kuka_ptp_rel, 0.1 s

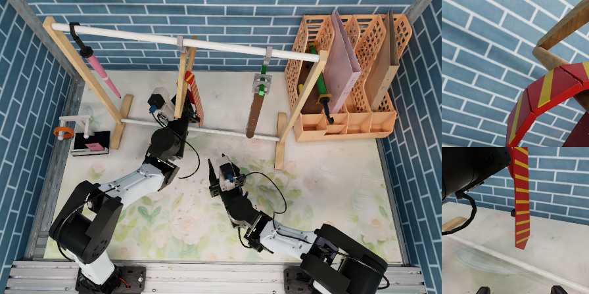R joints 56 98 33 61 33 3, 318 -4 183, 92 38 -5, 38 -93 0, 39. L joints -30 111 60 62 -22 -23, 497 92 267, 97 -12 19, -20 -87 45, 3. Camera 53 -17 922, 38 0 -92, 1 -100 0

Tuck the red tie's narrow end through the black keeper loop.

R: GRIP(40.3)
L: PTP_REL {A1 -0.04, A2 0.00, A3 0.01, A4 -0.02, A5 -0.07, A6 0.00}
L: GRIP(0.0)
